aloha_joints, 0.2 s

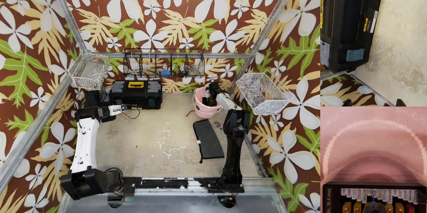R joints 0 133 115 -47 0 0, 553 -300 77, 41 0 -91, 0 -100 0, 6. L joints 11 74 80 -56 15 86, 337 334 277, 64 -12 -76, -76 -21 -61, 45. Camera -116 65 882, 63 0 -78, 0 -100 0
[0.195, 1.297, 1.392, -0.986, 0.256, 1.500, 0.48, -0.004, 2.320, 2.005, -0.819, -0.006, -0.003, 0.06]

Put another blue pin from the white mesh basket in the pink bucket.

[0.195, 1.297, 1.392, -0.986, 0.256, 1.500, 0.48, -0.002, 2.315, 1.999, -0.819, 0.001, -0.005, 0.38]
